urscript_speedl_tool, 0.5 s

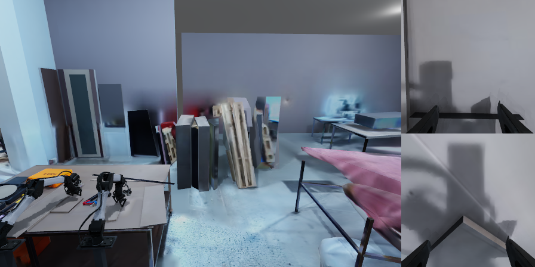R -722 1009 1443, -3 100 -6, 78 -1 -62, 88. L -1196 1010 1583, 0 92 40, 100 1 -2, 69. Camera 1041, 0 24 97, 100 0 0

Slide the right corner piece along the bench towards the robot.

speedl(in_tool([0.001, -0.001, 0.005, 0.00, 0.00, 0.00]), a=5) # right
rq_move(8) # right
speedl(in_tool([0.000, 0.000, 0.000, 0.00, 0.00, 0.00]), a=5) # left
rq_move(61) # left
